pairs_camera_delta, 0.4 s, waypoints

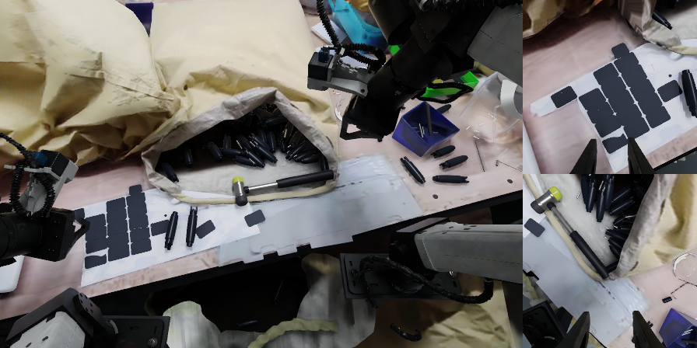R 150 -84 498, -26 33 91, 41 -82 41, 40. L -310 84 487, 8 6 99, 98 16 -9, 28. Camera 553, 1 -55 -84

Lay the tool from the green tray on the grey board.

R: position x=+68 y=-151 z=+51 rotation rx=+5.5 ry=+3.5 rz=+16.2 grip=+1 | L: position x=+0 y=+0 z=+0 grip=+1
